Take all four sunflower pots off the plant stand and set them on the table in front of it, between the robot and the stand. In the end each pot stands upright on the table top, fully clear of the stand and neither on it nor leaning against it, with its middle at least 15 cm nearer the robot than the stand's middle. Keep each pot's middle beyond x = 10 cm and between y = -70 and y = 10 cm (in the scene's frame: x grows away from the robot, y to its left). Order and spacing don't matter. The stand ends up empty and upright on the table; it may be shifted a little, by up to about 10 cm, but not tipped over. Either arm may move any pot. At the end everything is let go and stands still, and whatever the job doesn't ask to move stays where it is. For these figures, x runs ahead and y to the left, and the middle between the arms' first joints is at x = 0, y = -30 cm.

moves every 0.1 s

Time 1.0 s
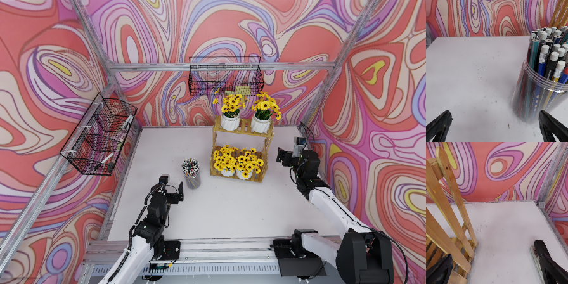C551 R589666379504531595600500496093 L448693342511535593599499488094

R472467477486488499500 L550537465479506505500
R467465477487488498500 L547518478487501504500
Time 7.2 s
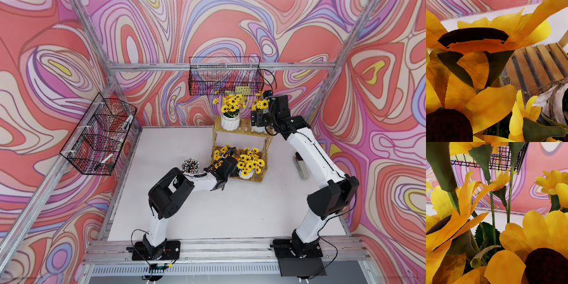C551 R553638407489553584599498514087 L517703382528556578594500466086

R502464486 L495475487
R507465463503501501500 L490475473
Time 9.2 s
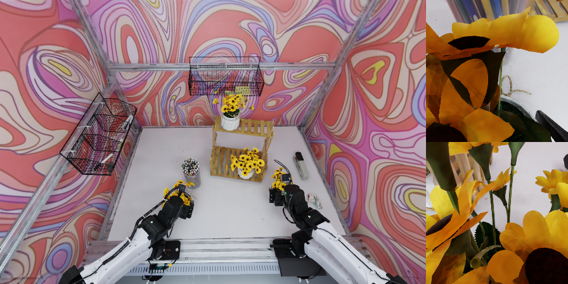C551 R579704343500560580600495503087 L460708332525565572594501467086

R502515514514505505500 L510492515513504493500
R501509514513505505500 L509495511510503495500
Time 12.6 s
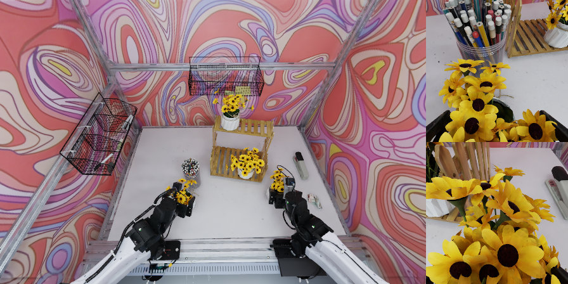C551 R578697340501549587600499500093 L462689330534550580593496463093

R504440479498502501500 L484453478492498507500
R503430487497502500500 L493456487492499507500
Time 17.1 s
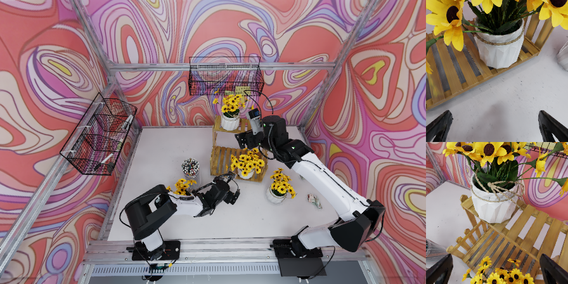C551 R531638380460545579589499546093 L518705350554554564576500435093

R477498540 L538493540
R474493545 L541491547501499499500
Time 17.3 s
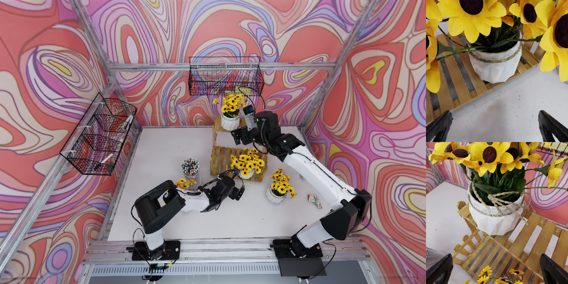C551 R526640388460547579589499546093 L527704357555553565576499435093

R475494544502498501500 L538494547
R479492540503498501500 L532498542
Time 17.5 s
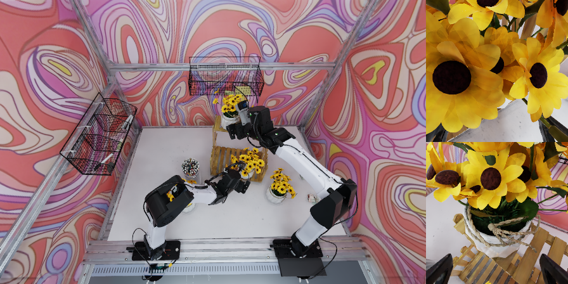C551 R522640395459547578589499547093 L534703364556551566577499436093

R482492536502498501500 L527501538499499503500
R485492530 L521503533498500503500
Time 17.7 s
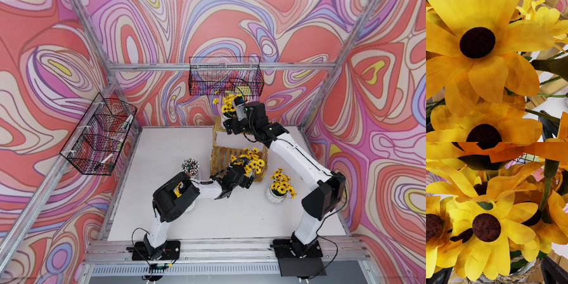C551 R519640400459546579588499547093 L538703369556551566577499436093

R486494526 L517503529498500503500
R490498519 L513504523498500503500
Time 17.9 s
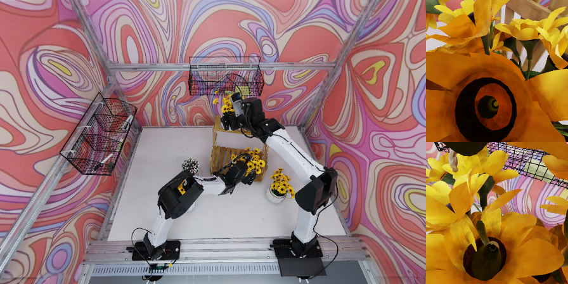C551 R516638406458544579588499547093 L542703374555551566577499436093

R492500515 L511503519499500503500
R497502508 L505502512
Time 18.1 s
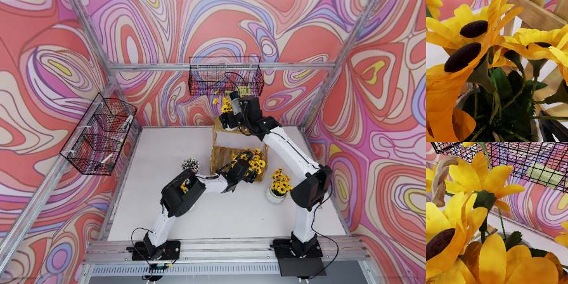C551 R514639408458544579588499547093 L544703377555552566577499436093

R499500504 L501502508
L499501506
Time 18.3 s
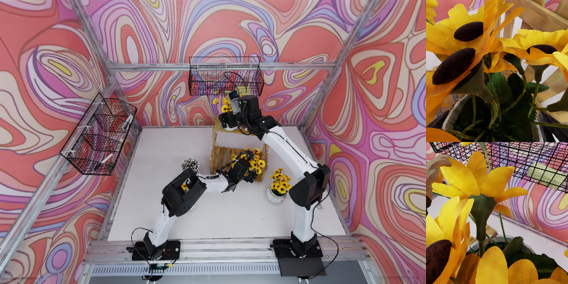C551 R514639409458545579588499547093 L544704377555552566577499436093

L499500506
L499500506
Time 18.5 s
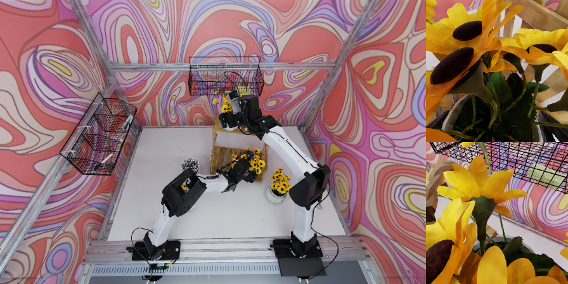C551 R514639409458545579588499547093 L544704377555552565577500436093

L499500506
R501500501500500500494 L499499505499500501494
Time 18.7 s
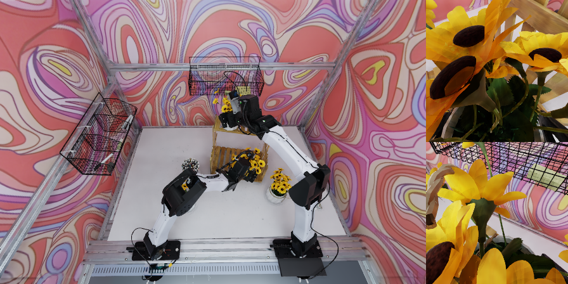C551 R514638409458545579588499548092 L544704378554553565577500436092

R501501501500500500494 L499500504499500501494
R500501500500500500488 L499500502500500500488
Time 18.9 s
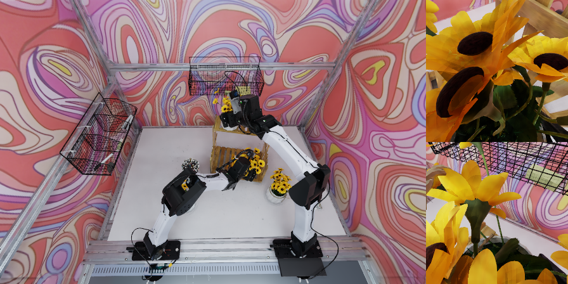C551 R515638409458545579588499547087 L544703378554553565577500436087

R499501500500500500488 L500501500500500500488
R499501500500500500488 L499501500500500500488
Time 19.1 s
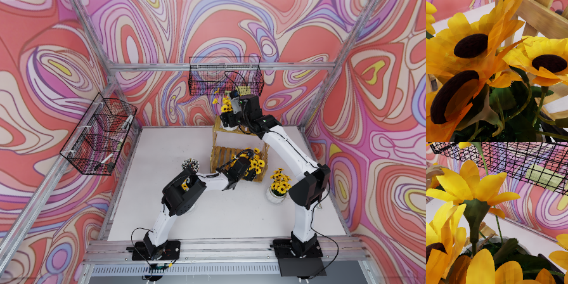C551 R515638409458545579588499547086 L544703378554553565577500436087

R499501500500500500494 L499501500500500500494
R499501500500500500494 L499501500500500500494
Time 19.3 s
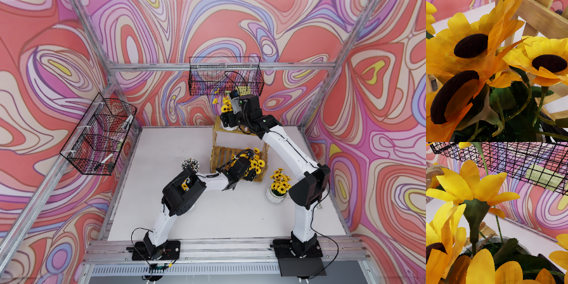C551 R515638409458545579588499547086 L544703378554553565577500436086

R499501500500500500494 L499501500500500500494
R500501500500500500504 L499501500500500500504
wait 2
R500493500 L499496500
R500485500 L499491500
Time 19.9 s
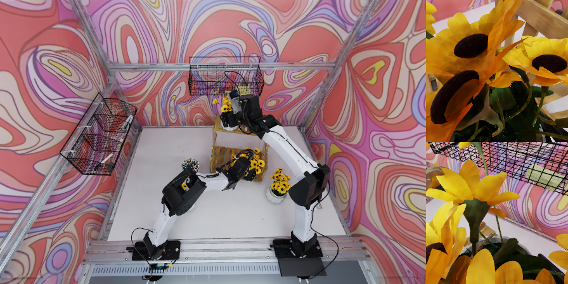C551 R515638409458545579588499547086 L544703378554553565577500436087

R502476497 L497483497
R504466493 L495476495
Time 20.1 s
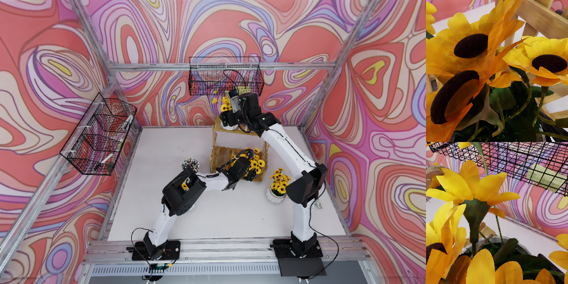C551 R514638410459548577588499547086 L544703378554554565577500436087

R512465478 L488473486
R519463465504499502500 L482471479
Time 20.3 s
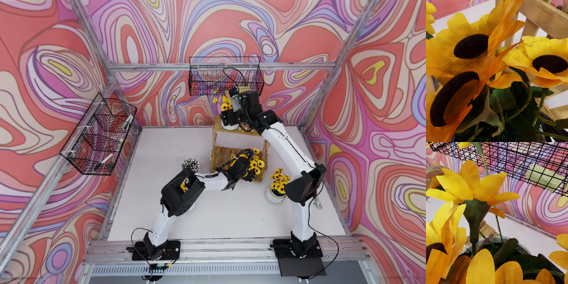C551 R515638408459550576588499548086 L542703377553556564577501436087

R531469446505498503500 L474469469501501498500
R540467432507497504500 L472466464502502496500
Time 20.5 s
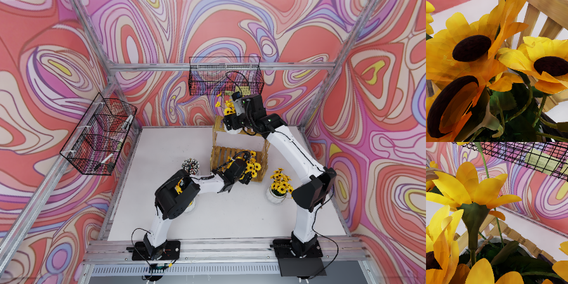C551 R520639400459553575587499548086 L536703372552559562577501436087

R543473424508495505500 L470464461504503495500
R540478427509495505500 L470461462505504493500
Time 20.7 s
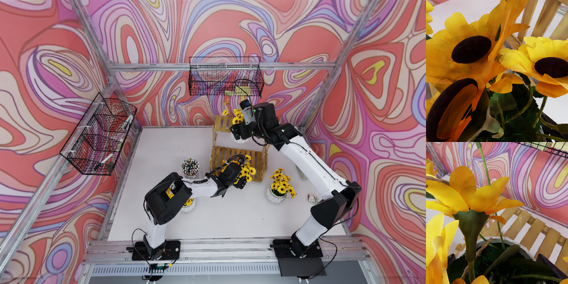C551 R527639386458554573586499550086 L528703365550561561576502435087

R535488433510494506500 L473458462506505492500
R529497436510494506500 L476456462507506490500
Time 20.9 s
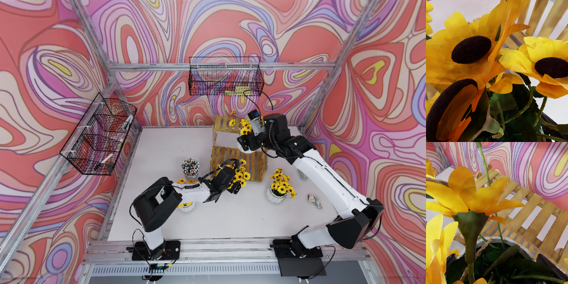C551 R534643374457555571585499552086 L521703359551563559575502434087

R522505441511493507500 L479456461508507490500
R517509445512493507500 L479459460507508490500
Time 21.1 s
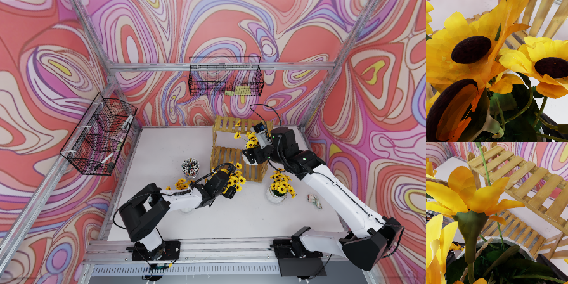C551 R539650364455556569584500555086 L516700352553562558573501432087

R509516452513493508500 L481464459507508490500
R504523458513493508500 L481469458506508491500
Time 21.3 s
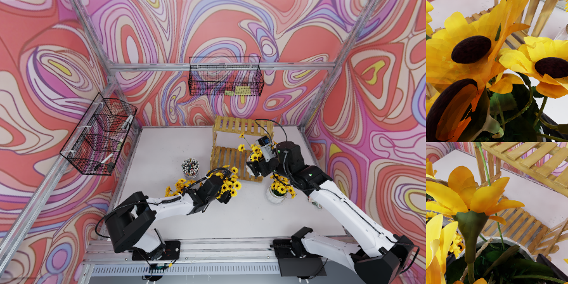C551 R542656357454556569583500556086 L512698347555560557571501430087

R494531465513492508500 L485477456506509492500
R489535472513493508500 L488482456505509492500
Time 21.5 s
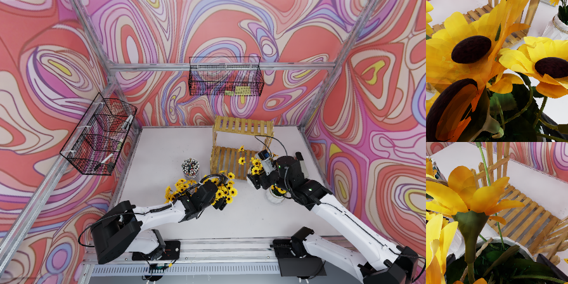C551 R543667349451557566581500559086 L508698340558559555569501427087

R483535481513494509500 L493487460505508493500
R481534488513496510500 L497490463504507493500
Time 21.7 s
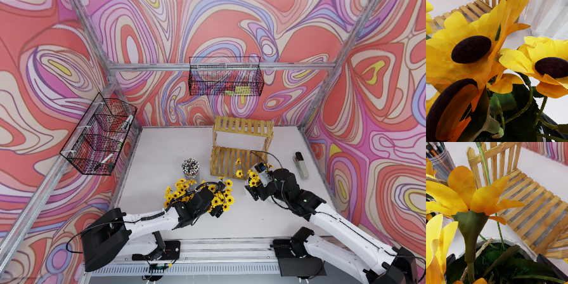C551 R540684341447558562576500565086 L505699331562559551563501423087

R480529496514498511500 L501495470504506492500
R479523502515499512500 L502499477504504492500
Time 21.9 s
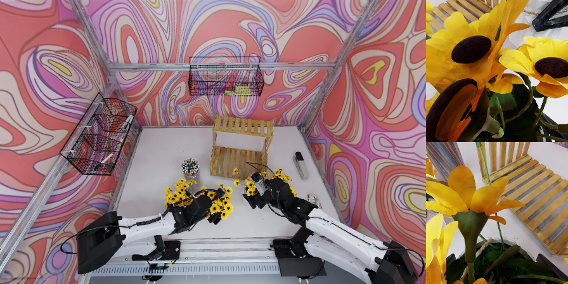C551 R539696337446559560574499568086 L504703325564561547559501419087

R479515508515500513500 L503502488504501491500
R480510512514501513500 L507499495505499489500
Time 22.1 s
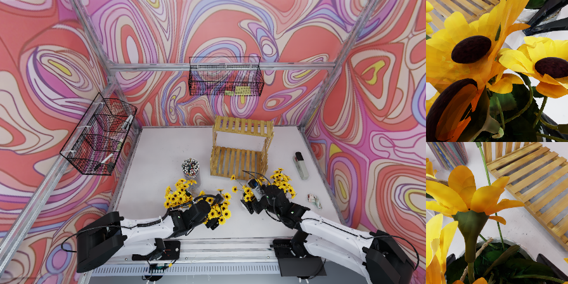C551 R538706335446560559572498569086 L502708322563563545557501418087

R483501515514502514500 L512494502506498487500
R484495517515503515500 L514491505507498487500
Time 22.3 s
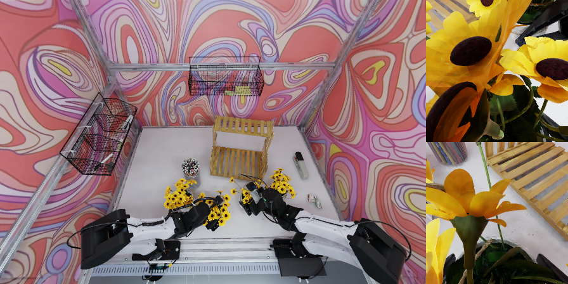C551 R536710336444556561572498569086 L503709322565560547558501418087

R488494514513503513500 L510494504505498490500
R492499509509502510500 L507498502504498492500
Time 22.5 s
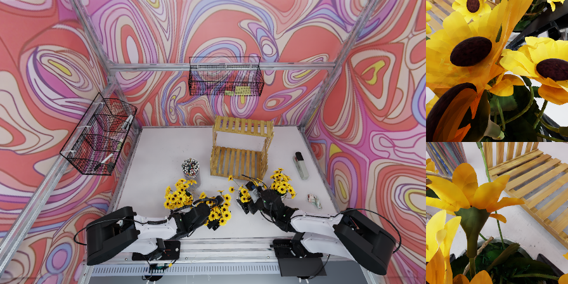C551 R533709339441549564573498568086 L504709323567557549558501419087

R498499504506502506500 L504498500502498494500
R501500501503502503500 L502498498501499495500
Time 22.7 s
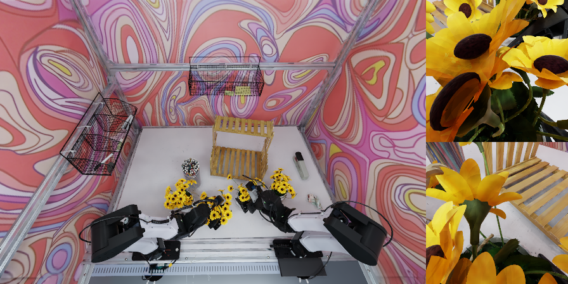C551 R533709340440545566573498568086 L505709323567554550559502419087

R503501498 L500498497499499497500
R503501498 L500499497
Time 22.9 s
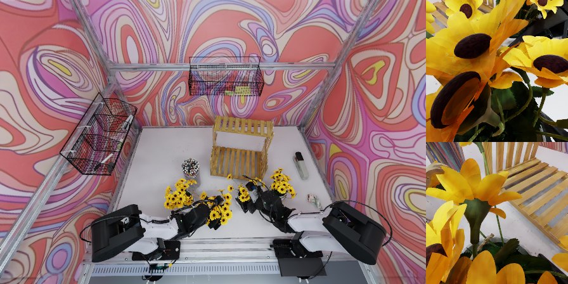C551 R533709340440545566573498568086 L505709323568554550559501419087

R503501498500502501514 L500499497499500498514
R503501498500502501508 L500499497499500498507
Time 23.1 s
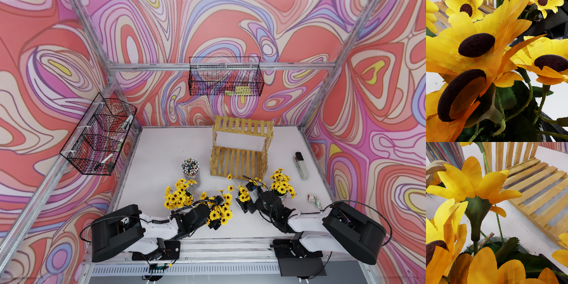C551 R533709339440545566573498568087 L505709323568554550559501419087

R503500499500501501507 L500498497499500498506
R501498500 L501497498
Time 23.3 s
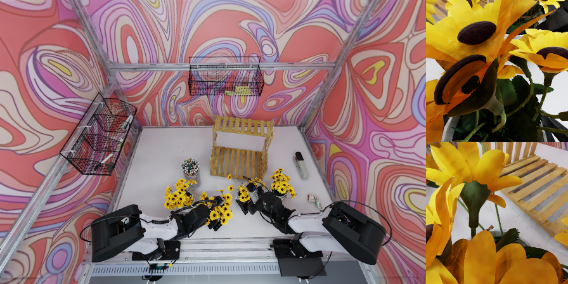C551 R533710339441546566574498567093 L505710323568554550559500419093

R500496501 L502496499
R500497501 L501496500
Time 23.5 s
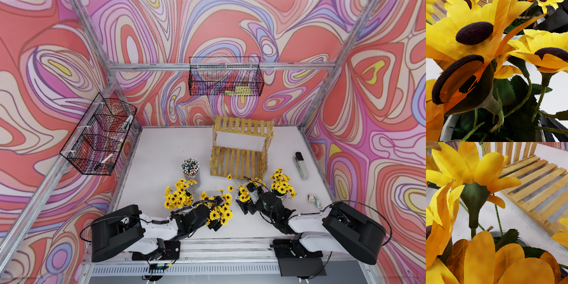C551 R533710339440545566574499567093 L505710322568554550559500419093

R500497501 L501496500
R500497501 L501497500
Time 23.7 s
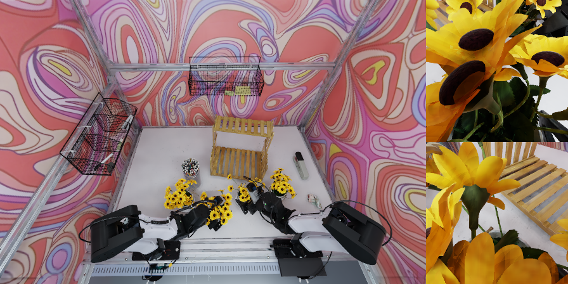C551 R533710339440545567574499567093 L505709323568553550559499419093

hold
hold
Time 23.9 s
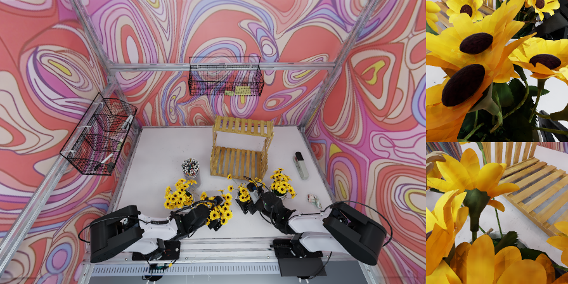C551 R533709339440544567574499567093 L505709322569553550559499419093

hold
hold
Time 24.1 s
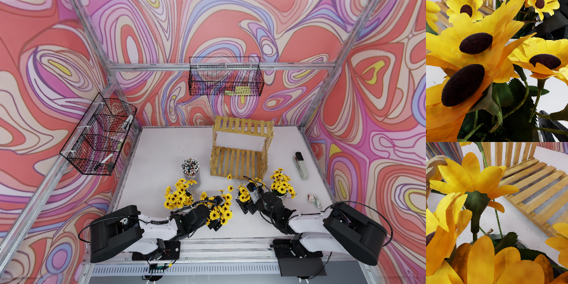C551 R533709339440544567574499567093 L505709322569553550559499419093

hold
R502497496 L496497497
R505493493 L491494493
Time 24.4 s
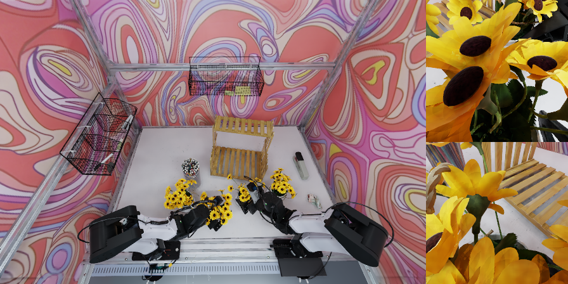C551 R533708339439543567574499567093 L505708322569552550559499419093

R509491490 L486492490
R511495488497500497500 L483495489
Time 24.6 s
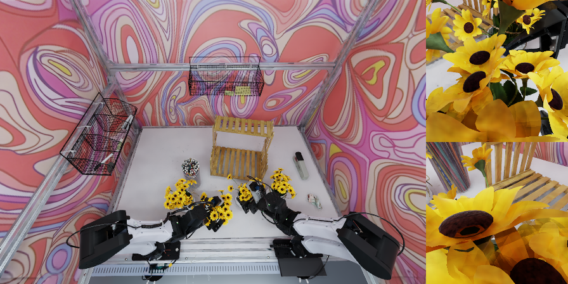C551 R534702338438538569574499567093 L504704320572549550558498418093

R513502486495500495500 L480500489498499505500
R514506485494500494500 L477504489497498507500
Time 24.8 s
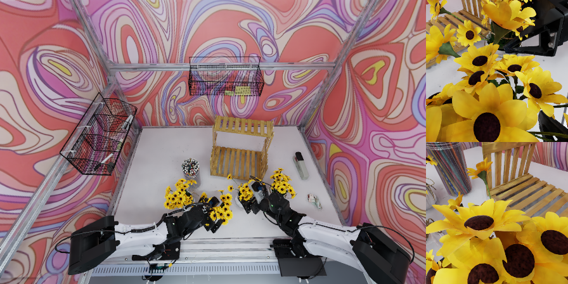C551 R535700337438537569574499567093 L503701319573547549557498418093

R514506485493500494500 L475504488497497507500
R514505484493500494500 L474502488497497508500
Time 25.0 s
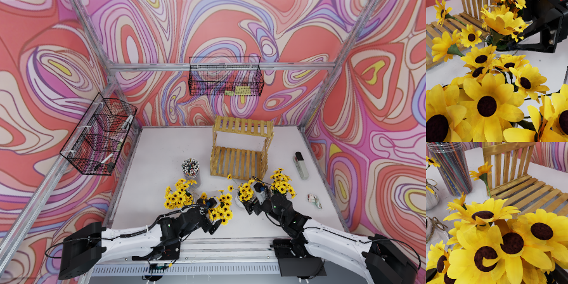C551 R537698335438537569574499567093 L500698317574546549557497418093

R515499482493500494500 L473493488497497509500
R516491481494500494500 L472484489497497509500
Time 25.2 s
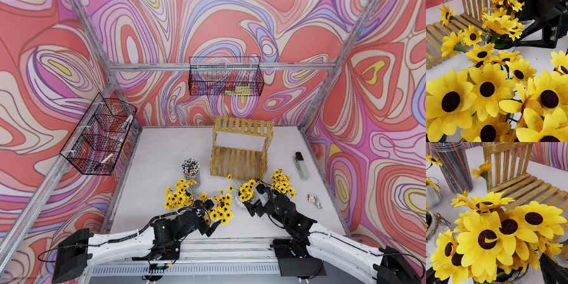C551 R539697333438538569574499567093 L498697315574546549556497418093

R516471481494500494500 L476465491497496509500
R517456481494501494500 L478452493497496508500
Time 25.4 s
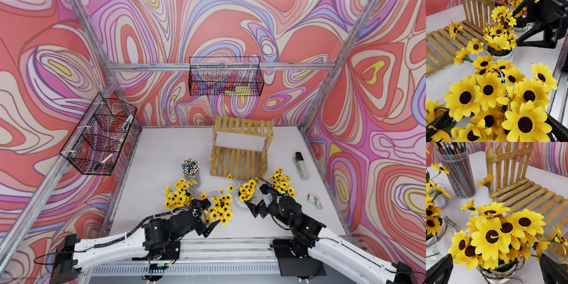C551 R541692331437536569574500568093 L496689313575545549556497417093

R517450482494501493500 L479453494497496509500
R518457482493501492500 L478462495497496510500
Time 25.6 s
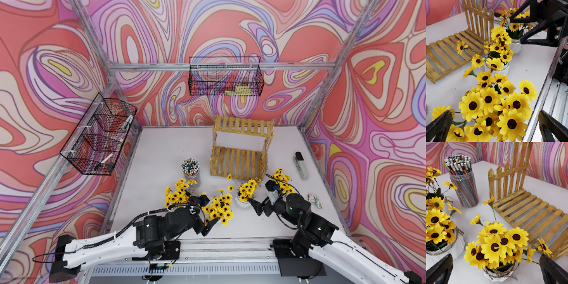C551 R542676328437534569574500568093 L494675311575545549557496418093

R516474485492501491500 L480477496497497510500
R514483488493501492500 L482485498498497510500
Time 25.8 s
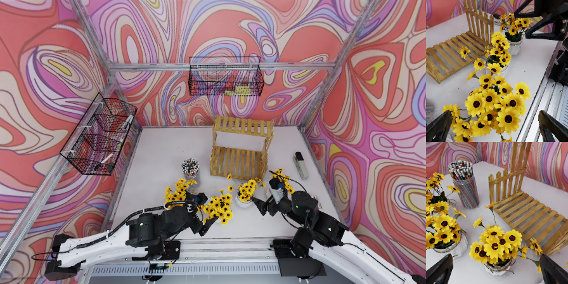C551 R544670326437537569574500567093 L492670310574546549557497418093

R510495491494501493500 L486496500498497508500
R507502495495501494500 L490501501499497507500
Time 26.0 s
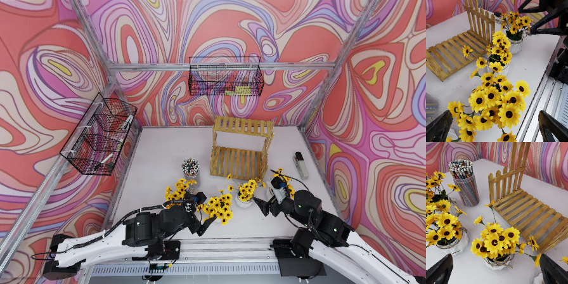C551 R546669325438540568574499567093 L491669310572549549557498418093

R504504497496500496500 L492504502499497505500
R502502499498500497500 L494502502499497504500
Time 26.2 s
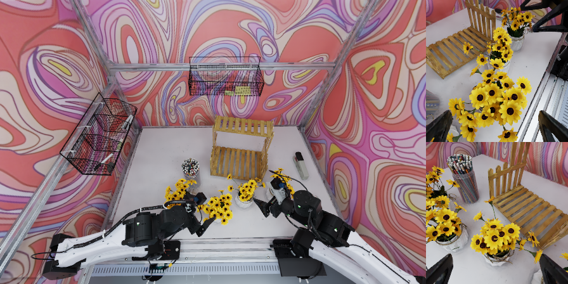C551 R546670325439542567574499567093 L491670310572550549557498418093

L495499503500497503500
R500497499 L496498503500497502500
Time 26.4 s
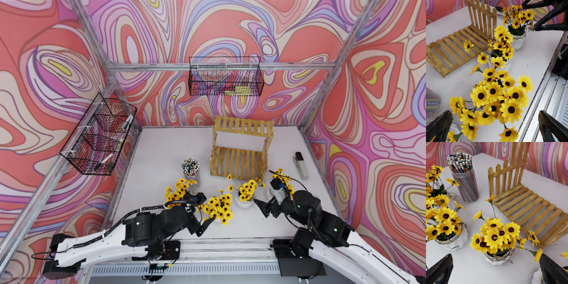C551 R546671325439543567574499567093 L490670310570551549558499419093

R501497500 L497498502
R501496500 L498498502
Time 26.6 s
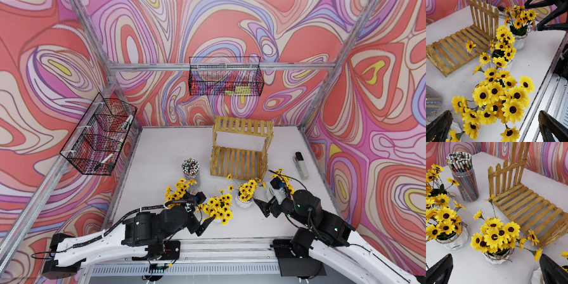C551 R546670325440543567574499567093 L489670310569552550559499419093

hold
hold
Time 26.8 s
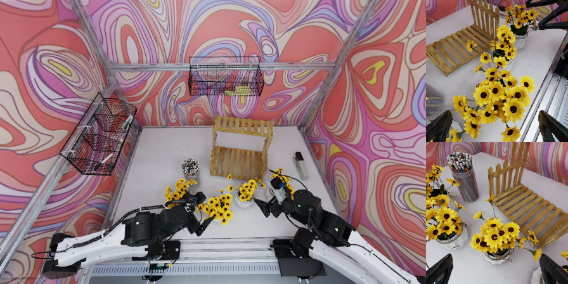C551 R546670324440543567574499567093 L489670310569552550559499419093

hold
hold
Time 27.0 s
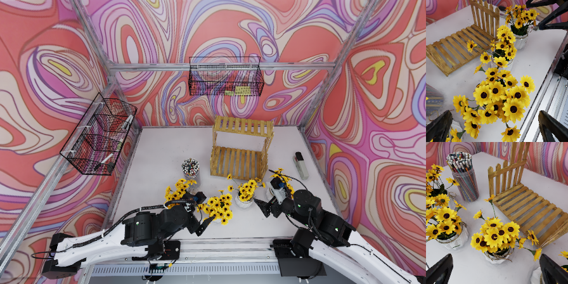C551 R546670324440543567574499567093 L489670310569552550559499419093

hold
hold
